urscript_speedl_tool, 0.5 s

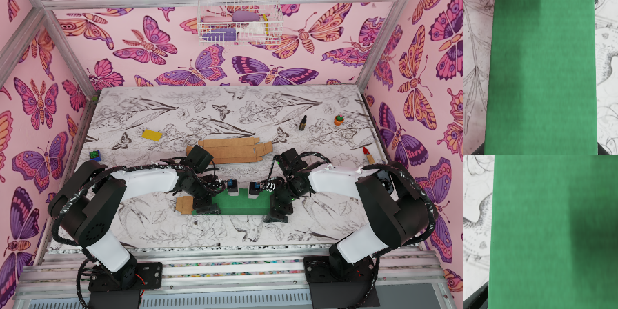R 110 858 355, -52 86 -5, 2 7 100, 89. L -44 843 367, 51 86 0, 0 0 -100, 67. Camera 877, 0 84 54, 100 0 0

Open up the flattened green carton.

speedl(in_tool([0.003, 0.002, -0.008, -0.02, 0.02, -0.02]), a=5) # right
rq_move(5) # right
speedl(in_tool([0.003, 0.003, 0.001, 0.00, 0.00, 0.00]), a=5) # left
rq_move(82) # left
